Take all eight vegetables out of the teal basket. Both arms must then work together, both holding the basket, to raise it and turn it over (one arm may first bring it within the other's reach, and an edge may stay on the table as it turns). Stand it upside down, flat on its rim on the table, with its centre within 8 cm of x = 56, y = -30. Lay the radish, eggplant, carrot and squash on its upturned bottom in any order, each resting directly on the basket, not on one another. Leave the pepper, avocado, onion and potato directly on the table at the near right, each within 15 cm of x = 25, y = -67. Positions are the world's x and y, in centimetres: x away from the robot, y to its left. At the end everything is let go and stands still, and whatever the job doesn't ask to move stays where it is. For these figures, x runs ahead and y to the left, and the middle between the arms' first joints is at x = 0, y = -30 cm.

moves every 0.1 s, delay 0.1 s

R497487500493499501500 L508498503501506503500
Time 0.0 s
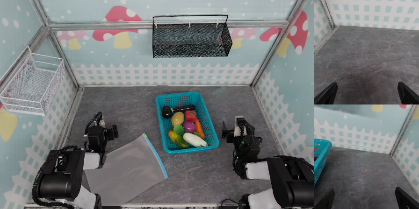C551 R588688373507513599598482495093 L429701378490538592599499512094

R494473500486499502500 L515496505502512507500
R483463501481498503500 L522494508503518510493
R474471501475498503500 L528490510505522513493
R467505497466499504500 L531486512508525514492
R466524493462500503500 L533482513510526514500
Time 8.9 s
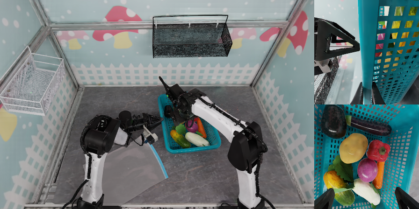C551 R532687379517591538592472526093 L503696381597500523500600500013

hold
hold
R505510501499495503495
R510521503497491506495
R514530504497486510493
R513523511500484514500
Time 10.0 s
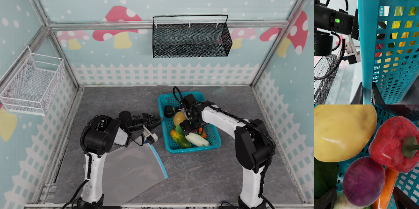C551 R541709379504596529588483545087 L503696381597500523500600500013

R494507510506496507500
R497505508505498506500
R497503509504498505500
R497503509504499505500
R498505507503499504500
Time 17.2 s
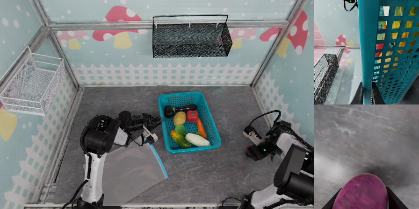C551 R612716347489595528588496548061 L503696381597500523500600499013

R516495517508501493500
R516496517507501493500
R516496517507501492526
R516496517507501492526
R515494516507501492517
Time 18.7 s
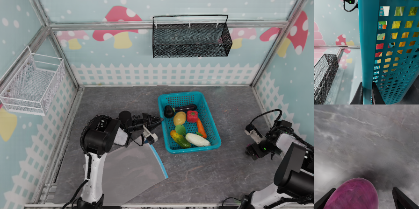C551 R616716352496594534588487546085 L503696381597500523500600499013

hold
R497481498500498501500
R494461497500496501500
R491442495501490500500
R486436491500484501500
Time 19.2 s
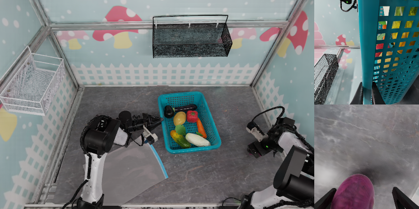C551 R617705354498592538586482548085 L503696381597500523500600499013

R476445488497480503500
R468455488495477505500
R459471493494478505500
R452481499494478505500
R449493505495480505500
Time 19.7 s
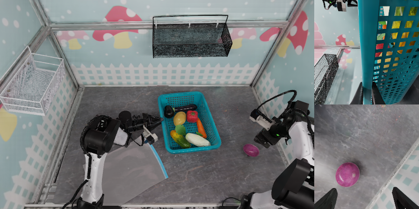C551 R610684356492592539570477568085 L503696381597500523500600499013

R451498509496483505500
R454504513497485505500
R456507516497487504500
R457509518497488504500
R458507521498489503500
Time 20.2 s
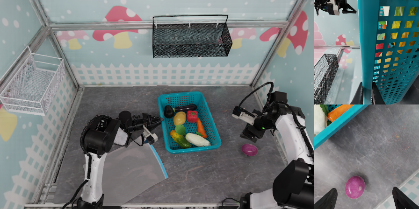C551 R592682361483592535552478583085 L503696381597500523500600499013

R460506523499489503500
R461506524500490502500
R462506524499490502500
R461507524499490501500
R462507525499490501500
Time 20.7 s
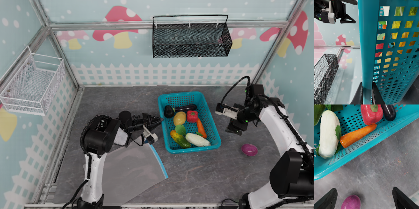C551 R576682370476592533536477590085 L503696381597500523500600499013

R462508523499490501500
R463508523499490500500
R462508523499490500500
R461508523499489499500
R463509521499489499500
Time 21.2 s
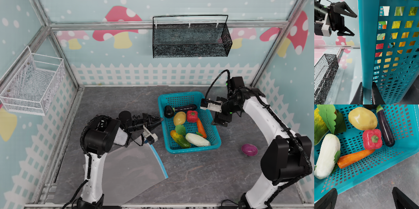C551 R560682380471591531521475594085 L503696381597500523500600499013

R475510513498492499500
R479511510497493499500
R480511508497493499500
R479511510497493499500
R482513505496494499500
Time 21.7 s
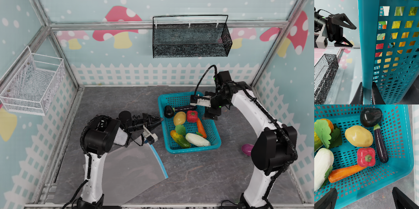C551 R550681387469590531511471595085 L503696381597500523500600499013

R486516503495494499500
R490517502495495499500
R490518502495495499500
R490517501495495499500
R489516501496495499500
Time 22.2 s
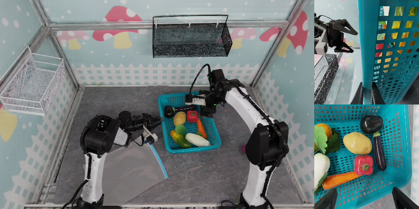C551 R546683390468590529505471596085 L503696381597500523500600499013

R490516501496495499500
R490516501496495500500
R492516500496496500500
R494514498496497500500
R494513497496498500500
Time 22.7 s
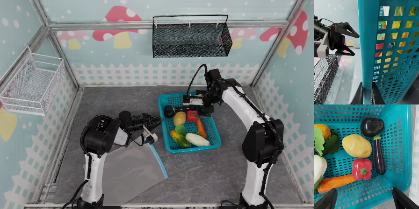C551 R544684391468591528501471596085 L503696381597500523500600499013

R494512497496498500500
R495512498495499501500
R496512498495499501500
R497511497496499501500
R497507496497499501500
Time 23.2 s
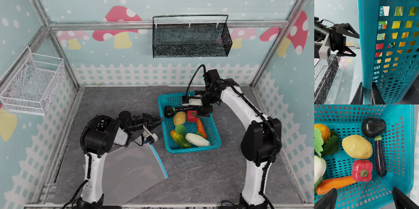C551 R543687392468591526500473596085 L503696381597500523500600499013

R497503496
R498502496
R499502497
R500503498
R501503498
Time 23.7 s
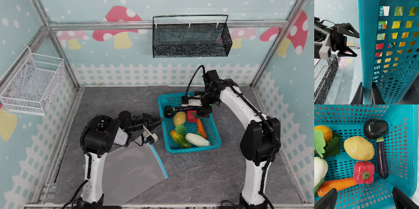C551 R543687391467591525499474596085 L503696381597500523500600499013

R501502498
R501502499
hold
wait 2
R500510504500504500500
R499520507500507500500
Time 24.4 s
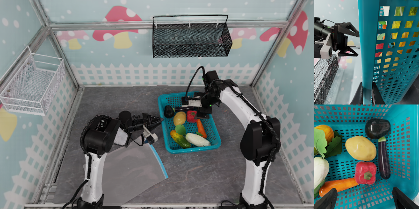C551 R543688390467591523499475597085 L503696381597500523500600499013

R498530511501511500500
R497534517502513500500
R498536521503512499500
R500535524504510499500
R502524521504508499500
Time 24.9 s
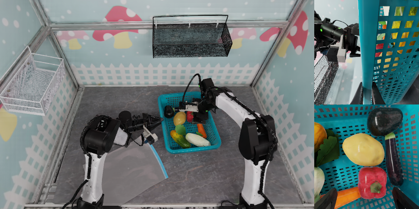C551 R541702392469592523508478597085 L503696381597500523500600499013

R503519519505506499500
R503515518505505499500
R504516516504504499500
R504514514503504498500
R505513512502504498500
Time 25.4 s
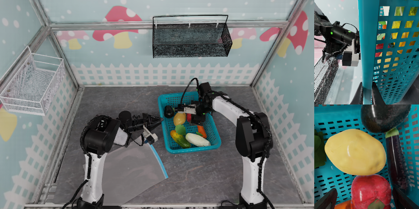C551 R541709395469592525509477597085 L503696381597500523500600499013

R505511511502504498500
R505511511502504499500
R505512510502504498500
R505509508502504498500
R505509508502504498500
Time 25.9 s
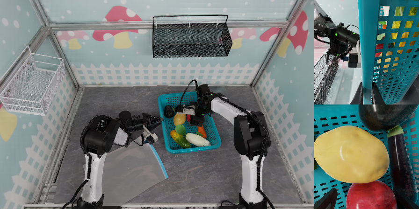C551 R541713396469592525509476597085 L503696381597500523500600499013

R505509509502504499500
R505508509502504499495
R505507508502504498495
R505504507501504498490
R505503507502504498490
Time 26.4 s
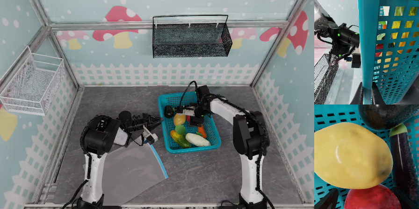C551 R541714396469591526509476597079 L503696381597500523500600499013

R505502507501504498490
R505502507501504498490
R504502506501503499490
R503500506502502499490
R502497505502501500490
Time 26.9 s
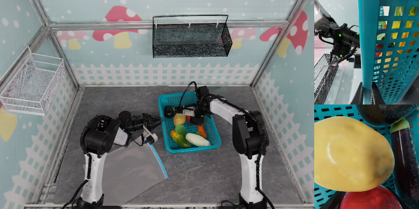C551 R541716397471592527511476596062 L503696381597500523500600499013

R502497504501501500490
R501497502501500500490
R500497502501500500490
R500498501501500500490
R500498501501500500490
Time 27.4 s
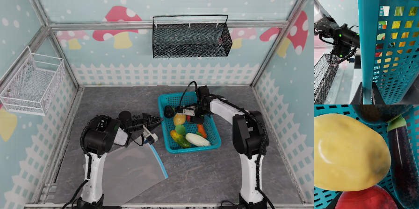C551 R542716398471592528512475596054 L503696381597500523500600499013

R500498501501500500495
R500498501500500500495
R500498501500500501495
R500498501500500501505
hold
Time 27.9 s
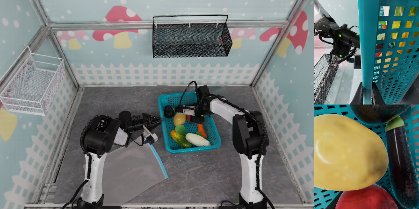C551 R542715398471592528513474596054 L503696381597500523500600499013

hold
R498500499
R498499499
R498479499
R498459499
R499439498500502500500
R500429495499504500500
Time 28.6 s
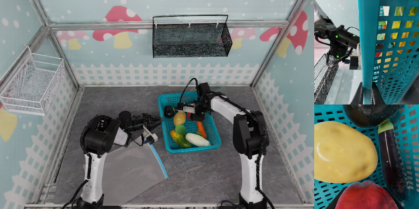C551 R542707401471591530513473595054 L503696381597500523500600499013

R505426486498506500500
R510425480497508499500
R519442469497508498500
R525457463496508498500
R532478457496508498500
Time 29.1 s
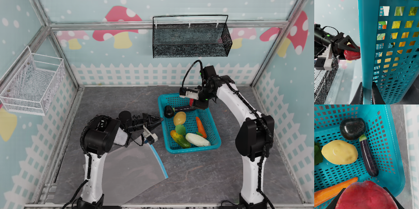C551 R543682398472590533520472594054 L503696381597500523500600499013

R536491457496508498500
R537500458497507498500
R534500464500506498500
R533498467502505499500
R532497469503504499500
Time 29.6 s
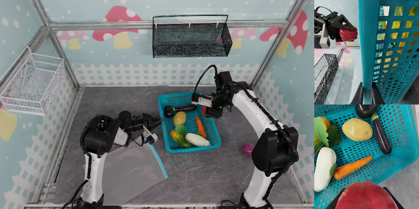C551 R558682382476592530529478593054 L503696381597500523500600499013

R532497470504504499500
R530499469504503499500
R529501468503502499500
R529501468503501500500
R528502468503501500500
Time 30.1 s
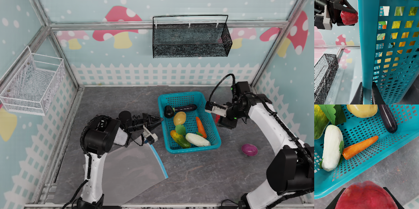C551 R572682369480592533537476590054 L503696381597500523500600499013

R527503467502500500500
R525503467502500500500
R525504466502500501500
R525505464501500501500
R525506463
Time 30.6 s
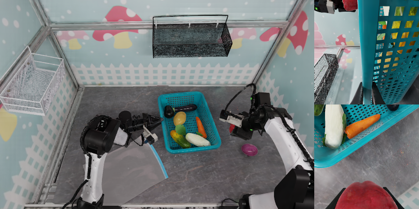C551 R585682357483591537544473586054 L503696381597500523500600499013

R523506463499498501500
R522508461498498501500
R521509460498498502500
R520510459498498502500
R519510460498498502500
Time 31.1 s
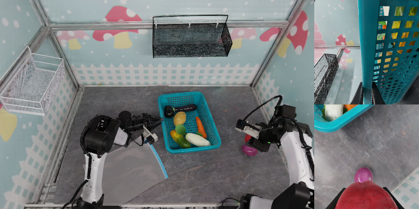C551 R599683344487591539550472582054 L503696381597500523500600499013

R518510460498497502500
R517515462498497503500
R515520463499497503500
R509530470499497503500
R505536477500497503500
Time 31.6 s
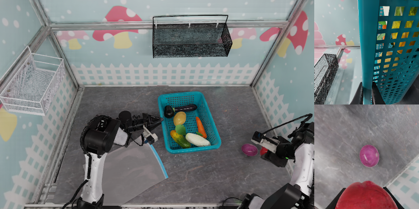C551 R612688331489592539557474578054 L503696381597500523500600499013

R500541488501497502500
R500542497502498501500
R498530502502498501500
R499527504
R499526504503500501500
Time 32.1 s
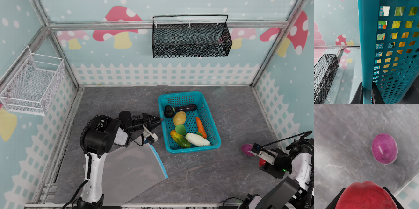C551 R613701328489592538557475578054 L503696381597500523500600499013

R497529502
R495522501
R497517502501501502500
R496516502
R494518500500501503500
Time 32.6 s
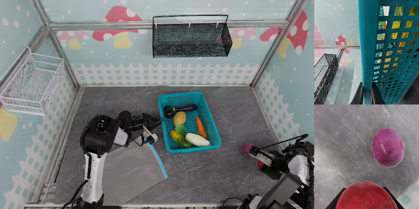C551 R615708329491591540557472577054 L503696381597500523500600499013

R493518498500500503500
R493515498500500503500
R493514498500500503500
R492515498499500503500
R491515497499500504500
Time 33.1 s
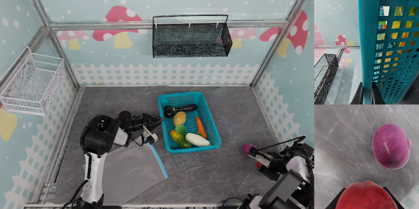C551 R615712329491591541558472576054 L503696381597500523500600499013

R491513497499500504526
R491510496499500503526
R491507496499499503517
R490507495499499504500
R490507495498499504500
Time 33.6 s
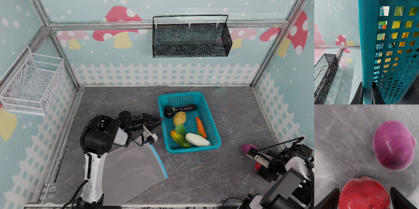C551 R615714330492591541559471576078 L503696381597500523500600499013

R490507495498499504500
R491506496499499503500
R493504497499499503500
R495502499
R497500500
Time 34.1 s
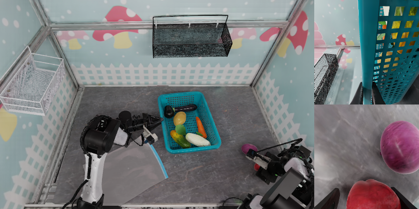C551 R613715328489591540559474576078 L503696381597500523500600499013

hold
hold
R496481495500502501500
R493463491499504501500
R492443489500510502500
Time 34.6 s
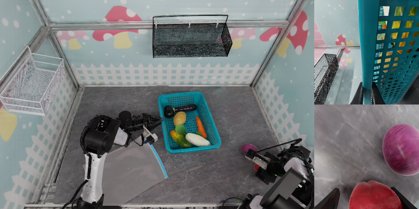C551 R612712327488591539560476576078 L503696381597500523500600499013

R492432487499516504500
R484437486497520508500
R477444486495523511500
R471459495494524512500
R469470503493524511500
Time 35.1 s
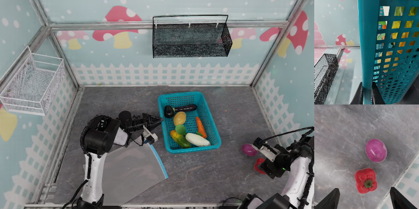C551 R606687327491589544573476564078 L503696381597500523500600499013

R471484511493524508500
R476490517494525506500
R481493524497526503500
R485492530500527501500
R488492536502527500500
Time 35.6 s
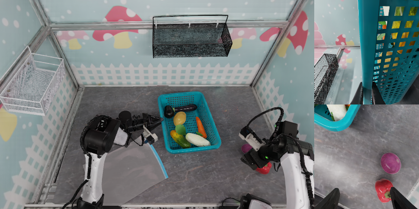C551 R589685332486593535584493553078 L503696381597500523500600499013

R488490540503526499500
R488489543505526499500
R486487545507525499500
R485487545507525500500
R484487546508524500500
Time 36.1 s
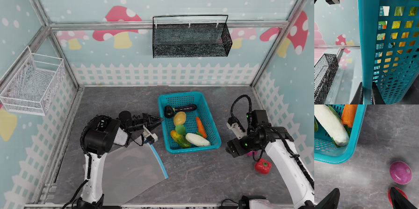C551 R578687342491595531594497535078 L503696381597500523500600499013

R482486547508524500500
R481487547509523501500
R480486547509522501500
R480486547509522502500
R478486547509521502500
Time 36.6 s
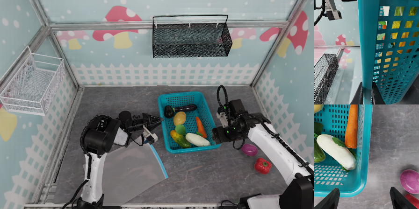C551 R567687354495595530599500516078 L503696381597500523500600499013

R477486547509521502500
R477487546508520502505
R477487546508520502505
R477488545508520502500
R477489542507520502500
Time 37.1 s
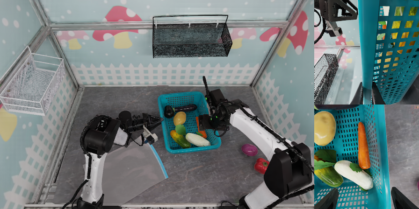C551 R554687368497595532600504497081 L503696381597500523500600499013

R477490540506520502500
R477490539505519502500
R478490539505519502500
R478491537505519501500
R489491527504515500500
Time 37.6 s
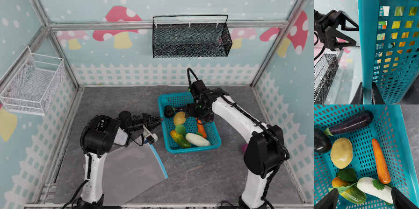C551 R541687381498595532597509479081 L503696381597500523500600499013

R491492524504514499500
R493492522504513499500
R491491525505512499500
R494493520505510498500
R498495517504509498500
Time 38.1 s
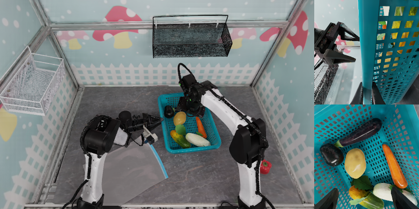C551 R534687388499595531594512468081 L503696381597500523500600499013

R500495516504509498500
R499495517505508498500
R499496516505507498500
R499496515505507497500
R500495515505507497500
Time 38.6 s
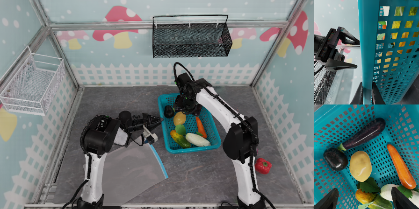C551 R531689390500596530591512461081 L503696381597500523500600499013

R500495516506506497500
R502495514506506497500
R504494512506505497500
R505493512506504497500
R505492511506503497500
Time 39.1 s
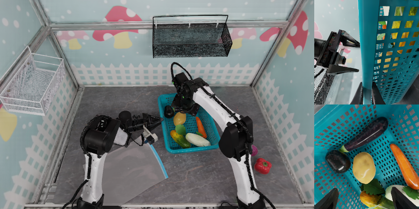C551 R529690392500596529590512458081 L503696381597500523500600499013

R505492512506503497500
R505492512506502497500
R505493510505502497500
R504496506504501498500
R503498504
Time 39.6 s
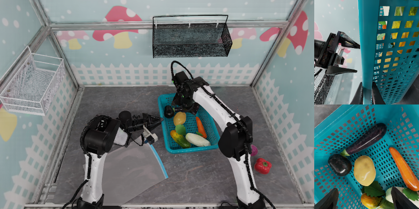C551 R530688394503594533589512457081 L503696381597500523500600499013

R501500503
hold
hold
hold
hold
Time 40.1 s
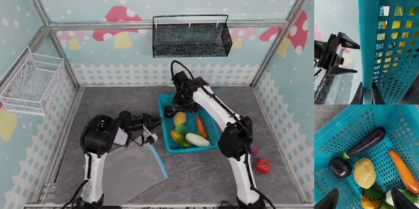C551 R531688395504594534589512457081 L503696381597500523500600499013

R500497500
R500497499
R500497499
R500497499
R500496499
